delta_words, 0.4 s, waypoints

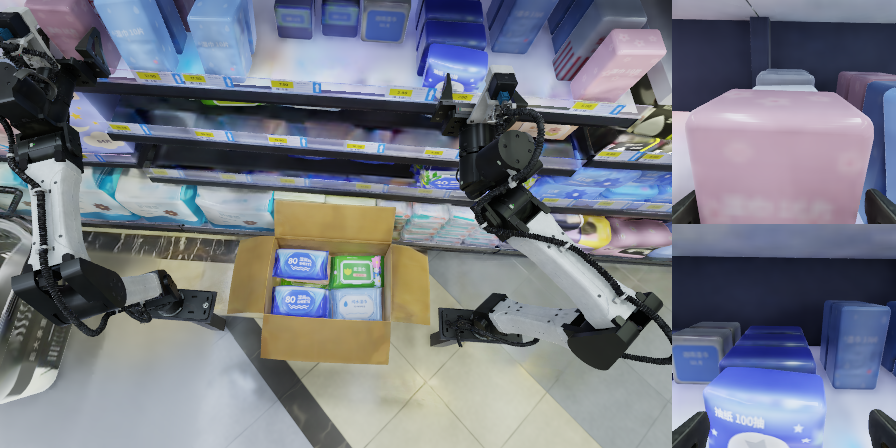R 249 472 470, 7 -18 98, 100 -2 -7, 93. L -485 478 582, 4 -14 99, 100 -3 -5, 93. Camera 966, 1 92 39, 100 -2 0

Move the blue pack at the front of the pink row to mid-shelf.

R right 0 open 1 L right 16 up 14 near 55 tipaway 2 tipleft 1 open 1
